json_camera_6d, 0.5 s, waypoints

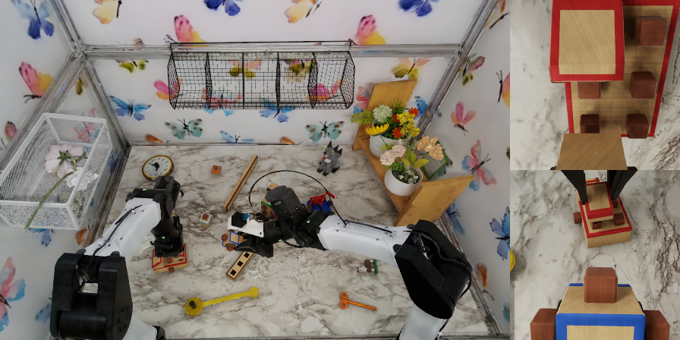R -44 195 805, -83 36 43, 1 -76 65, 31. L -219 222 837, 4 64 77, -21 -75 63, 30. Camera 867, 0 -65 -76
{"right": {"position": [-0.044, 0.195, 0.805], "rotation": [-0.564, -0.538, -0.626, 0.008, -0.762, 0.647], "gripper": 0.031}, "left": {"position": [-0.219, 0.222, 0.837], "rotation": [-0.976, 0.192, -0.104, -0.214, -0.747, 0.629], "gripper": 0.030}}

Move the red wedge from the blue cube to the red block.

{"right": {"position": [-0.044, 0.195, 0.805], "rotation": [-0.564, -0.538, -0.627, 0.008, -0.762, 0.647], "gripper": 0.015}, "left": {"position": [-0.219, 0.229, 0.841], "rotation": [-0.977, 0.179, -0.117, -0.212, -0.747, 0.630], "gripper": 0.015}}
